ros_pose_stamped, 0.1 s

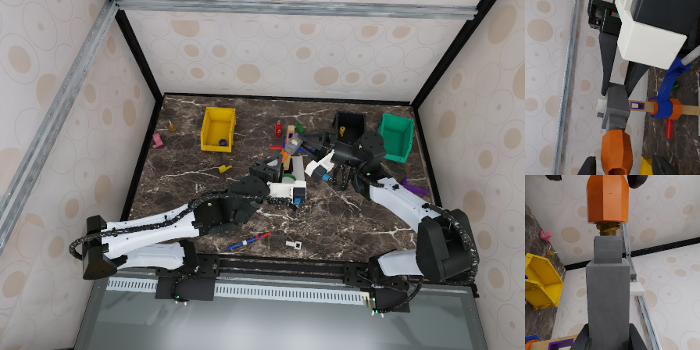R 312 -34 309, 29 96 5, 17 -10 98, 24. L 221 26 326, 85 -49 -21, -31 -11 -95, 42. Camera -156 48 978, 46 3 -89, 5 -100 0
right_pose: {position: {x: 0.3121, y: -0.0341, z: 0.3093}, orientation: {x: 0.167, y: 0.668, z: 0.724, w: 0.035}}
right_gripper: {position: 0.0239}
left_pose: {position: {x: 0.2214, y: 0.0260, z: 0.3262}, orientation: {x: -0.472, y: 0.620, z: -0.578, w: 0.243}}
left_gripper: {position: 0.0417}

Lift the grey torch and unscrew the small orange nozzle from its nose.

right_pose: {position: {x: 0.3122, y: -0.0341, z: 0.3093}, orientation: {x: 0.167, y: 0.668, z: 0.724, w: 0.036}}
right_gripper: {position: 0.0000}
left_pose: {position: {x: 0.2285, y: 0.0244, z: 0.3293}, orientation: {x: -0.473, y: 0.614, z: -0.584, w: 0.241}}
left_gripper: {position: 0.0419}
